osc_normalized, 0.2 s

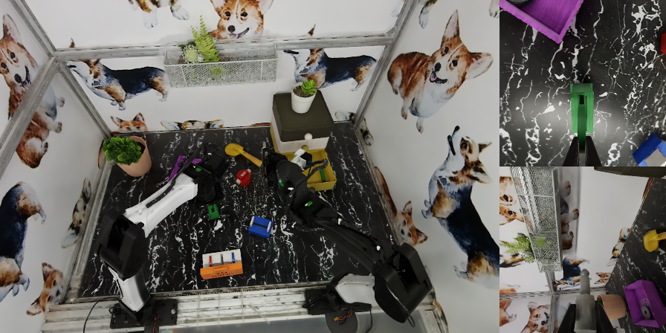R 386 -103 288, 95 27 -16, -13 -10 -99, 17. L 328 97 109, 23 3 -97, 26 -96 3, 6. Camera -110 -26 954, 56 -3 -83, -6 -100 -1

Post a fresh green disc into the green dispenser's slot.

[0.000, 0.000, 0.000, 0.000, 0.000, 0.000, 0.94, 0.001, -0.001, -0.002, 0.000, 0.000, 0.000, 1.00]
